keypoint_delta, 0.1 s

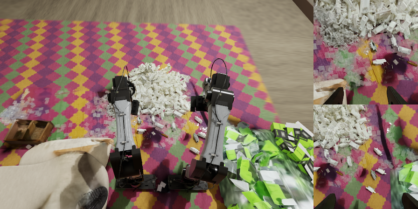R 231 680 461, 0 89 46, 100 1 -3, 92. L -122 752 485, 3 93 36, 99 3 -14, 61. Camera 986, 2 82 57, 100 -2 0

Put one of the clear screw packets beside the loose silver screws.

L501540517488508479505503490
